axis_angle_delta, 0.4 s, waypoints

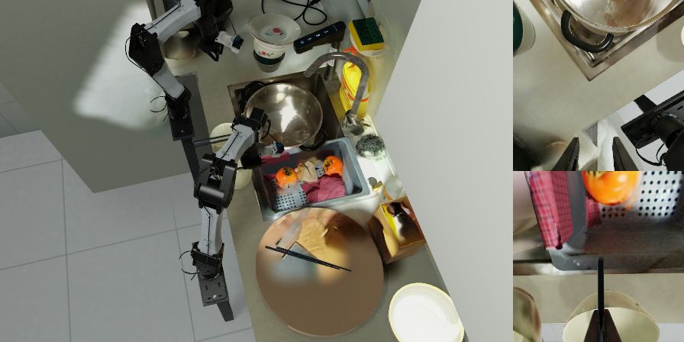R 207 0 74, 0 2 -100, -2 -100 -2, 5. L 184 400 196, 13 -10 -99, -58 -81 1, 33. Camera 80 -708 1440, 9 44 -89, 97 -23 -1

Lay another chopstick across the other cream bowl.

right position: 0.4 0.1 -0.1; rotation: -0.04 -0.18 0.98 0.8; gripper: 0.1
left position: 0.0 0.1 0.0; rotation: 0.49 -0.55 -0.68 0.6; gripper: 3.4
